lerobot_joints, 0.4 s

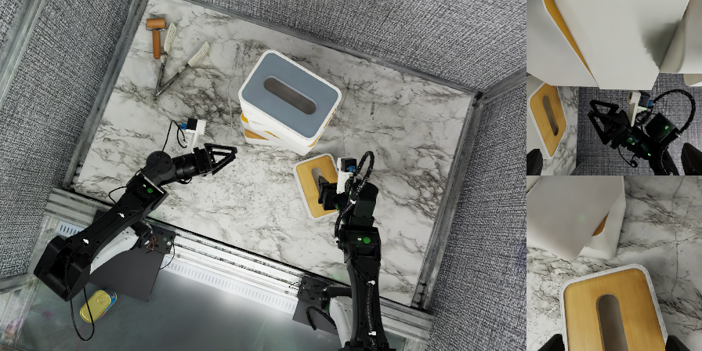R joints 15 71 49 -25 -14 -1, 323 -180 159, 58 39 -72, 40 -90 -16, 65. L joints -20 64 26 30 34 -84, 291 96 231, 57 -81 -11, 3 -11 99, 93. Camera 167 -29 1199, 10 3 -99, 31 -95 0
{"right_j1.pos": 15.0, "right_j2.pos": 70.9, "right_j3.pos": 48.6, "right_j4.pos": -25.3, "right_j5.pos": -13.9, "right_j6.pos": -0.7, "right_grip.pos": 69, "left_j1.pos": -19.9, "left_j2.pos": 63.7, "left_j3.pos": 26.3, "left_j4.pos": 30.3, "left_j5.pos": 34.1, "left_j6.pos": -83.7, "left_grip.pos": 99}

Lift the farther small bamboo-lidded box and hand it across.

{"right_j1.pos": 12.3, "right_j2.pos": 78.1, "right_j3.pos": 49.1, "right_j4.pos": -25.9, "right_j5.pos": -15.8, "right_j6.pos": -16.1, "right_grip.pos": 68, "left_j1.pos": -22.6, "left_j2.pos": 64.7, "left_j3.pos": 24.3, "left_j4.pos": 39.1, "left_j5.pos": 35.1, "left_j6.pos": -88.3, "left_grip.pos": 100}
